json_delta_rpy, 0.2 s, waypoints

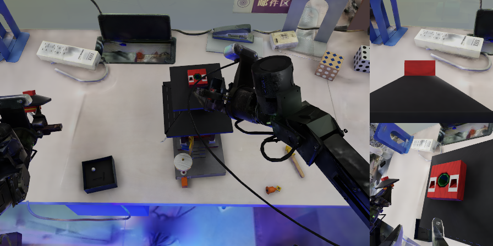R 379 -31 298, 56 67 -49, 24 -69 -69, 26. L 441 386 138, 94 13 -33, 12 -99 -4, 32. Camera 0 -2 862, 48 1 -88, -1 -100 -1

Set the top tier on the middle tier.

{"right": {"position": {"x": -3.6, "y": 1.0, "z": -3.9}, "rotation": {"roll": 1.3, "pitch": 5.0, "yaw": -2.4}, "grip": 0.39}, "left": {"position": {"x": 6.6, "y": -14.9, "z": 21.7}, "rotation": {"roll": 3.5, "pitch": 0.7, "yaw": -2.3}, "grip": 0.24}}
